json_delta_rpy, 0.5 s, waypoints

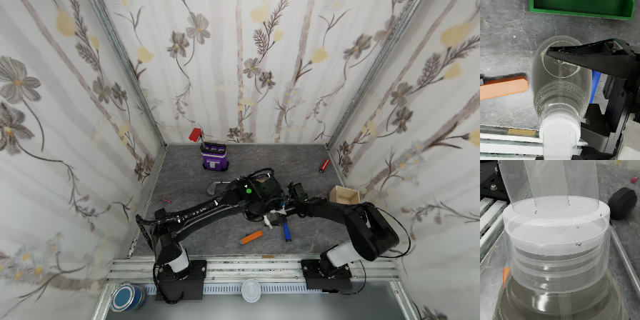R 193 -52 109, -19 92 -33, 97 24 10, 67. L 173 -24 215, 18 -30 -94, 31 -89 34, 15. Camera -112 73 897, 63 -2 -78, -1 -100 1

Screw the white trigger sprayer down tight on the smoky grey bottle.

{"right": {"position": {"x": 1.3, "y": 0.0, "z": 2.1}, "rotation": {"roll": 0.9, "pitch": -0.5, "yaw": 0.1}, "grip": 0.30}, "left": {"position": {"x": -0.7, "y": 1.2, "z": 3.3}, "rotation": {"roll": 5.0, "pitch": -5.9, "yaw": -19.8}, "grip": 0.00}}
